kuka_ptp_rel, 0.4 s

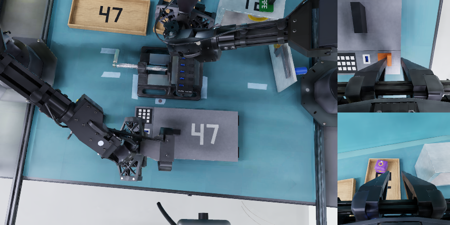R joints -3 35 -7 -60 84 117, 198 -19 128, 85 -17 -50, -19 -98 1, 23. L joints -33 17 15 12 45 -42, -214 78 61, 1 -27 -96, -100 -3 0, 25. Camera -250 14 790, 20 1 -98, 8 -100 1

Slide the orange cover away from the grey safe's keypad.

R: PTP_REL {A1 4.03, A2 -6.15, A3 12.44, A4 -1.20, A5 -0.51, A6 6.47}
R: GRIP(21.7)
L: PTP_REL {A1 -0.23, A2 0.27, A3 -0.62, A4 0.02, A5 0.48, A6 -0.24}
L: GRIP(24.2)
